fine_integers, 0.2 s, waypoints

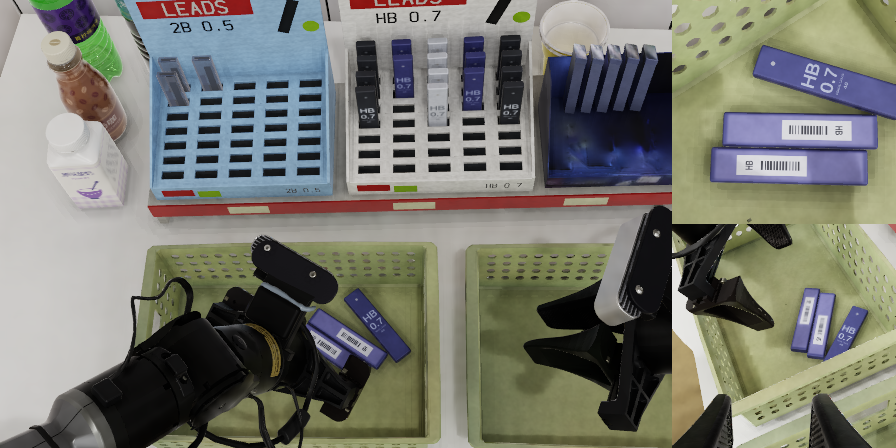R 233 -73 240, 14 80 -59, 94 -30 -18, 25. L 258 128 91, 39 -21 -90, -47 -88 1, 99. Camera -3 -3 879, 44 14 -89, 10 -99 -10
23295,-7349,23980,-19429,-12839,-8189,2507,25818,12823,9104,28629,-7131,6697,9860

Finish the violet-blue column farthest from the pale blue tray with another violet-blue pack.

22064,-7014,26086,-18064,-12968,-9367,2468,25825,12448,8612,28557,-7352,6654,9912
